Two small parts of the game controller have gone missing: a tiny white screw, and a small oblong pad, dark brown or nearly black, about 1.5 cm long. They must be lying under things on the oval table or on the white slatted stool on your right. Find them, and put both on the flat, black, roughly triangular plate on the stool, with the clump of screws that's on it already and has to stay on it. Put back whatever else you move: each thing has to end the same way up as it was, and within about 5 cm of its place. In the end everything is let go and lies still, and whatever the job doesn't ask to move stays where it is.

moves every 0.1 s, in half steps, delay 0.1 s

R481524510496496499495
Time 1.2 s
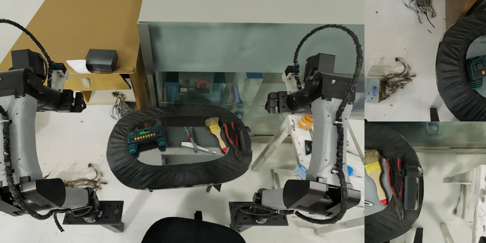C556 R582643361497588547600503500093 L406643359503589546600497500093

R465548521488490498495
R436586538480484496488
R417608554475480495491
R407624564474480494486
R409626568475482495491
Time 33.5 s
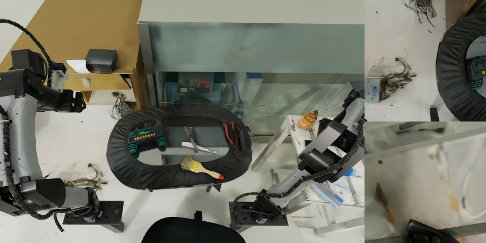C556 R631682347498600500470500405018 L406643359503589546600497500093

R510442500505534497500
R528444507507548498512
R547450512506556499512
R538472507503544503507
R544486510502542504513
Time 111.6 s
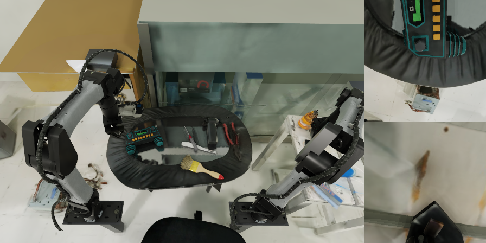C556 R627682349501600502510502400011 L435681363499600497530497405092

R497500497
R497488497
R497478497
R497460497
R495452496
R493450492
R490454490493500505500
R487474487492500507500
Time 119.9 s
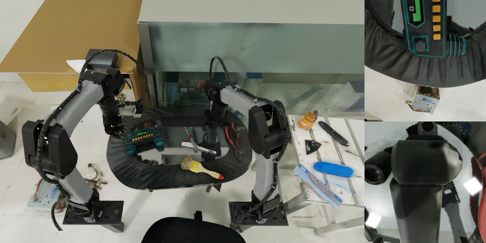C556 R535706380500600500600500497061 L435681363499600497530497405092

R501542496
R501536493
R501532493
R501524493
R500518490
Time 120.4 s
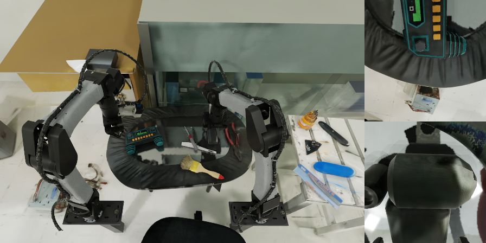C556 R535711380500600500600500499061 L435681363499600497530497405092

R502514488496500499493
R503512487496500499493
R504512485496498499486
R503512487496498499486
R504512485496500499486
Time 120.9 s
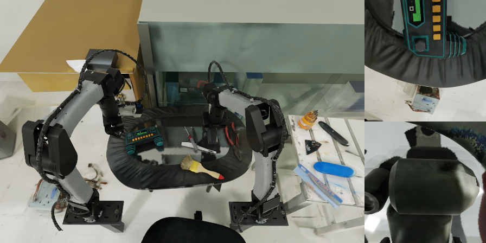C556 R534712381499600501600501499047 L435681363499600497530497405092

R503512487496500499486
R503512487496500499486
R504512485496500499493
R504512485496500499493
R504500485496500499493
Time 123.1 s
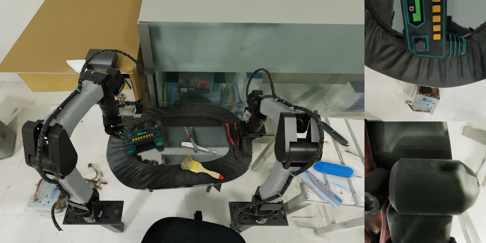C556 R572711369499600499600501496043 L435681363499600497530497405092

R502518494500500500514
R503516490498500499514
R502514488497500500510
R503512487
R501512486
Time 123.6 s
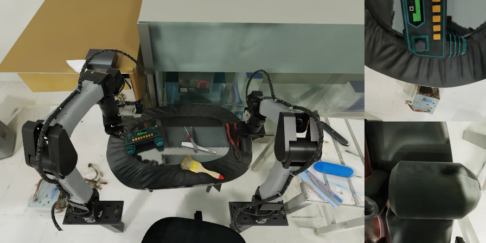C556 R572712370499600501600501496055 L435681363499600497530497405092

R503512484
R503476484
R503438484
R478440477497488500500
R455450466500474500500
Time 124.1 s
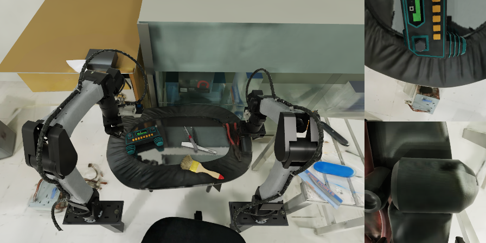C556 R572710370499600500600501497055 L435681363499600497530497405092

R414472441498452499508
R390488423496436499508
R378496412496428499509
R380494416497426500505
R384492421500426500500
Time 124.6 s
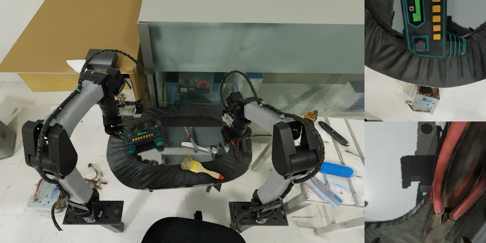C556 R551706360499600500594501534065 L435681363499600497530497405092

R386492425500426500500
R387496424500426500500
R388496425500426500500
R401496435500434500500
R409496450500442500500
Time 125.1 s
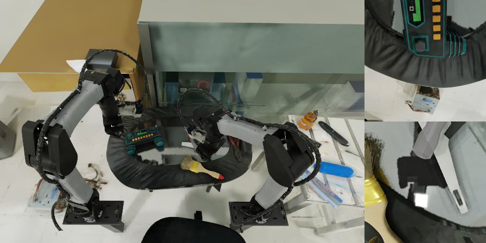C556 R524705345499600500564501577066 L435681363499600497530497405092

R432498463498456499500
R451500471498466499500
R477498481500480497500
R496498489498490496500
R504498495
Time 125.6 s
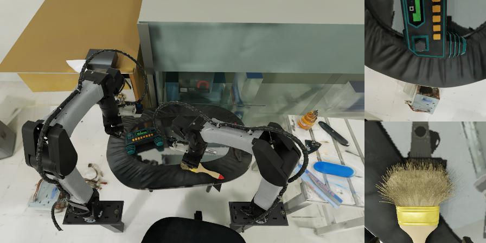C556 R511705339498600500541500591066 L435681363499600497530497405092

R507498495
R507498495
R507498495
R507498495
R507498495
R507498495
R507498495
R505498497
R504498498
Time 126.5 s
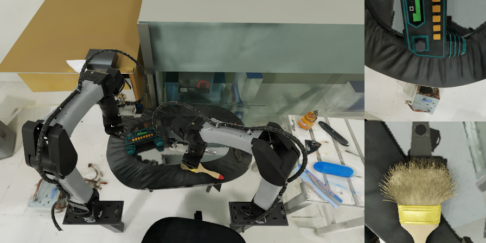C556 R511705338499600500540501592066 L435681363499600497530497405092

hold
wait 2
R503512500
R504526498
R507546498
R509562495
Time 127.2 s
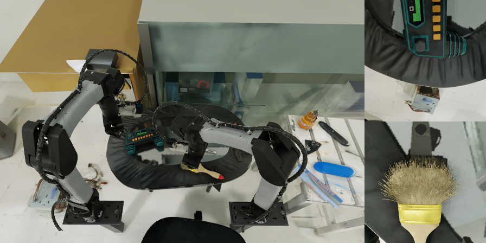C556 R511706338500600499540501592066 L435681363499600497530497405092

R508562496
R502552501
R498540506
R499534504
R502526501
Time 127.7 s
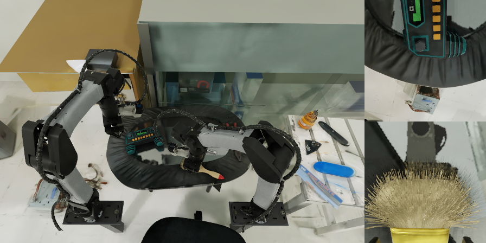C556 R512715338500600499540501592067 L435681363499600497530497405092

R504520501
R506514499502500501495
R507514498500500500495
R508514496500500500492
R508512496500500500492
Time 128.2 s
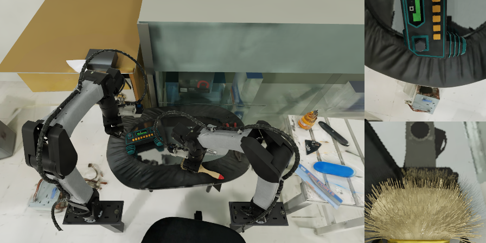C556 R511716338499600500539501592061 L435681363499600497530497405092

R508512496500500500492
R508510496500502500492
R508510496500502500492
R508510496498502499492
R508508496498502499492
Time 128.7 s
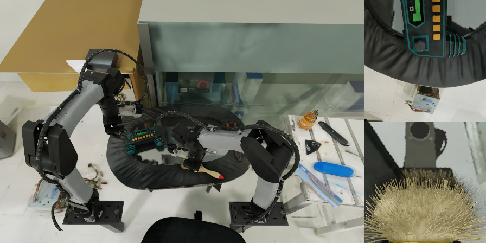C556 R511716338499600500539501592048 L435681363499600497530497405092

R508510496500502500495
R507510498500502500495
R507498498500502500506
R508484496
R514458511
R521432525
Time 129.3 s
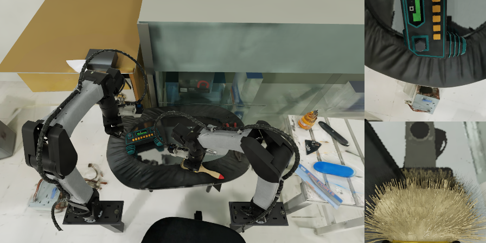C556 R511716338499600500539501592048 L435681363499600497530497405092

R524430543502518501500
R531438554503534503500
R542460560500546500500
R548474565498552499500
R535484546498540499500
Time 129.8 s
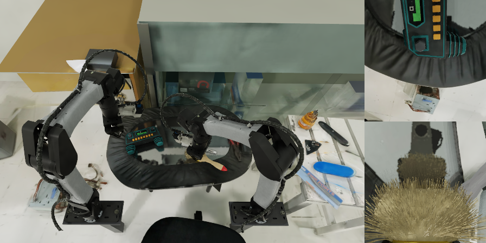C556 R516707348499600500552500585048 L435681363499600497530497405092

R533496548498540499500
R537504553497542497500
R529504547496536499500
R535502559497540500500
R535504562499540502500
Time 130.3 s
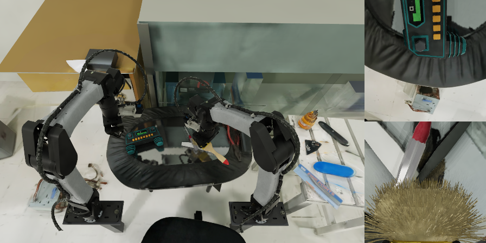C556 R523705360500600500571500570048 L435681363499600497530497405093

R531504556499538502500
R535508562499540502500
R537508566497540500500
R534508563497538500500
R537510566497542500500
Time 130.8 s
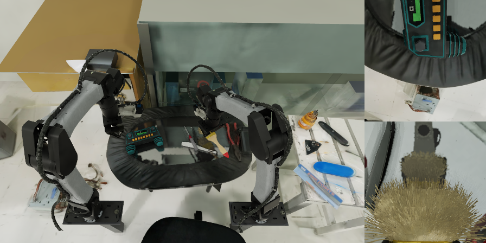C556 R530706374500600501585500553048 L435681363499600497530497405093

R538512564497544500500
R531512554497540500500
R525528539497530500500
R518542522497520500500
R511550512497514500500
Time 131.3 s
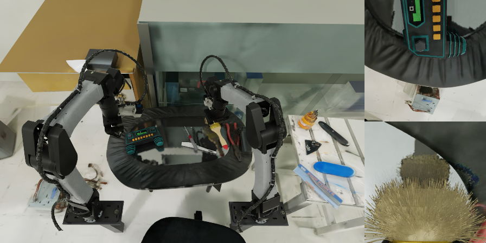C556 R537709386500600500594500534048 L435681363499600497530497405093

R502550510502510501500
R501542506502508501500
R502538501502506501500
R504530501499506502515
R504522498499506502515
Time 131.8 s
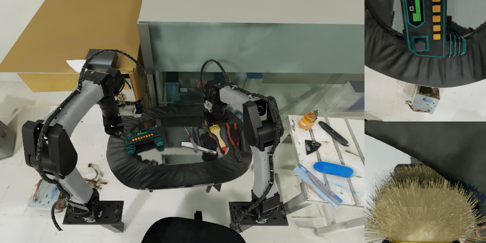C556 R537715387500600500595500532050 L435681363499600497530497405093

R504518498499506502510
R503516497
R503516497
R502516494
R502504494
R504492495
R503462497
R501430498
R509396495506510502507
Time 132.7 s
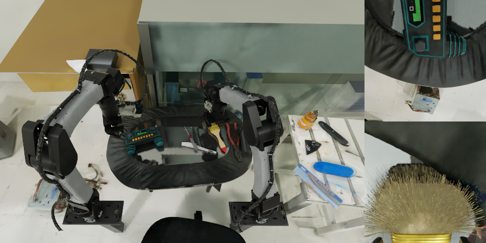C556 R537714387501600499595500532062 L435681363499600497530497405093

R519374487512516504507
R546362463518524507513
R566356453524528509510
R584372442525532510514
R587394434524532509509
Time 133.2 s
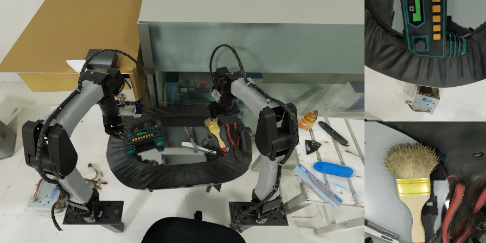C556 R543691384497599510597500524079 L435681363499600497530497405093

R571424441519528508511
R556440453518524507507
R533466472511518506500
R517486485506512505500
R506500492502508504500
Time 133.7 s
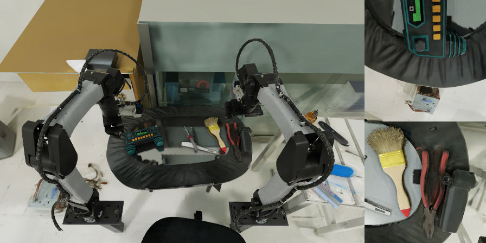C556 R555676374496597522599502511092 L435681363499600497530497405093

R504504495500506503500
R504502495503506503500
R504500495503506503500
R504500495503506503500
R504498498503506503500
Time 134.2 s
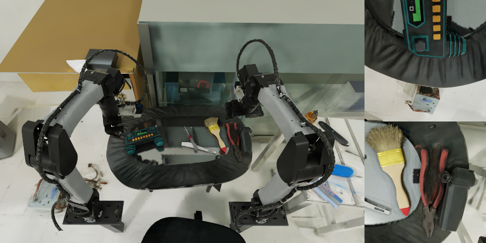C556 R555676374496598521599502511092 L435681363499600497530497405093

R504498498503506503500
R504498498503506503500
R503498497503506503500
R504498498503506503500
R503498500503506503500
R503496500505506504500
R503496500503506503500
R503496500503504503500
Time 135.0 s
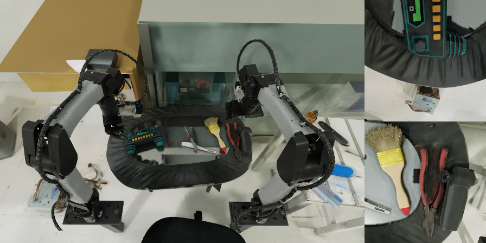C556 R556676374496598521600502510092 L435681363499600497530497405093

R501496498505504504500
R503496500503504503500
R501496498503504503500
R503496500505504504500
R503496500505504504500
R503496500505504504500
R500494500505504504500
R500494500505504504500
R499494502505504504500
R499496502
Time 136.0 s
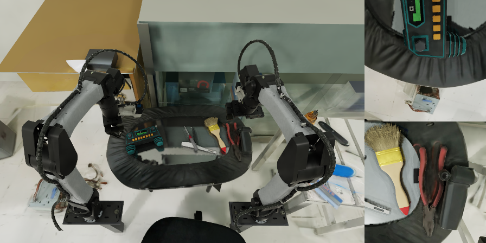C556 R556676373496598521600502509092 L435681363499600497530497405093

R499496502
R499496502
R497496503
R497496503
R500496503
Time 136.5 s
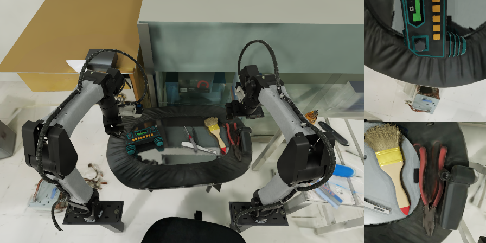C556 R556676373496598521600502508092 L435681363499600497530497405093

R499496502
R497496503
R497496503
R497494503
R499494504
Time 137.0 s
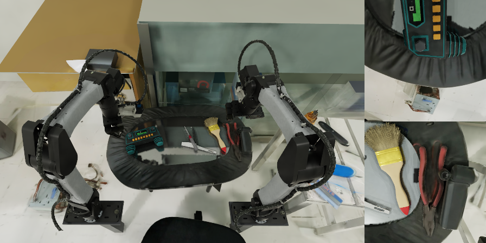C556 R556677373496598521600502508092 L435681363499600497530497405093

R497494503
R497494503
R497494503
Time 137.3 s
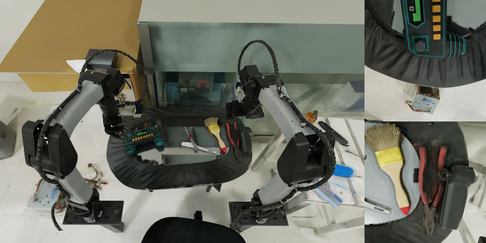C556 R556677373496598521600502508092 L435681363499600497530497405093

R499494504
done
